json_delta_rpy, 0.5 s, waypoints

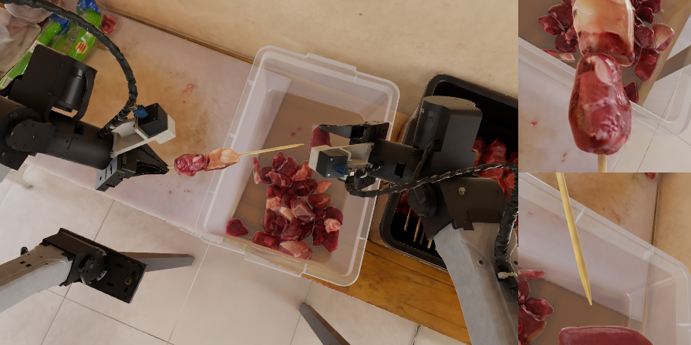R 359 -39 221, 15 84 -52, 80 21 56, 44. L 217 193 219, 17 -66 -73, -82 -51 27, 3. Camera 148 -7 742, 23 9 -97, 38 -93 0

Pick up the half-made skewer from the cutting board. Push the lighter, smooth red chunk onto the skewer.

{"right": {"position": {"x": -0.7, "y": -2.9, "z": 6.9}, "rotation": {"roll": -0.1, "pitch": -1.2, "yaw": -0.8}, "grip": 0.33}, "left": {"grip": 0.00}}
